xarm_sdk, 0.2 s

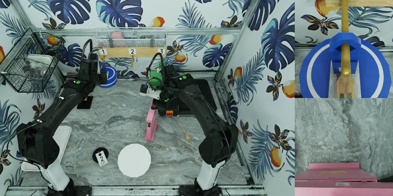R 356 -92 241, 18 48 -86, 97 -25 6, 30. L 519 188 294, 87 0 -50, 0 -100 0, 48. Camera -127 -58 898, 63 0 -78, -1 -100 0
right.set_servo_cartesian([356.1, -92.3, 240.6, 176.1, -30.6, 77.5])
right.set_gripper_position(277)
left.set_servo_cartesian([519.2, 187.8, 294.2, 179.7, -59.9, 0.5])
left.set_gripper_position(435)

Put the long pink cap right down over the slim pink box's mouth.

right.set_servo_cartesian([348.2, -87.0, 222.4, 179.4, -29.7, 76.9])
right.set_gripper_position(227)
left.set_servo_cartesian([519.1, 187.9, 294.3, 179.6, -60.0, 0.5])
left.set_gripper_position(440)
